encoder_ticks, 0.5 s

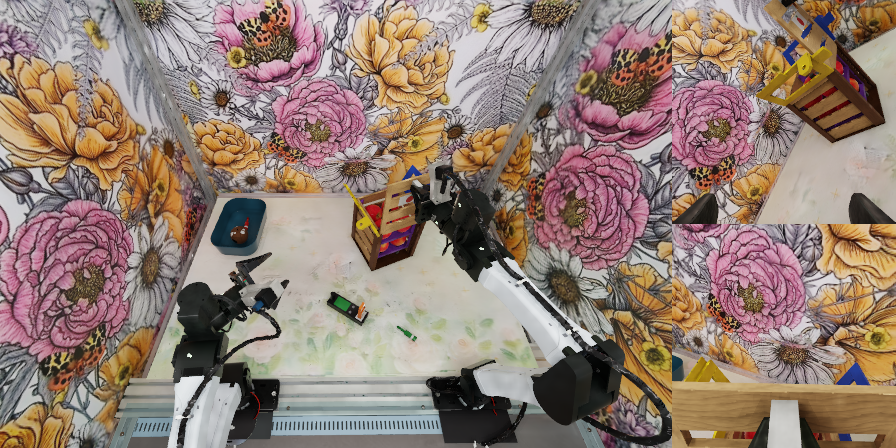R joints 18 73 65 3 -5 0, 409 -154 372, 92 39 -8, 39 -92 0, 14. L joints 4 24 30 -11 47 51, 209 198 295, 73 -69 -4, -48 -46 -75, 77. Camera -138 63 879, 64 -1 -77, 0 -100 1
2250,2879,2791,2084,1995,2049,14,2091,2317,2394,1927,2585,2632,77

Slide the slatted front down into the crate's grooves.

2248,2866,2682,2198,1993,2050,11,2091,2317,2394,1927,2585,2632,77
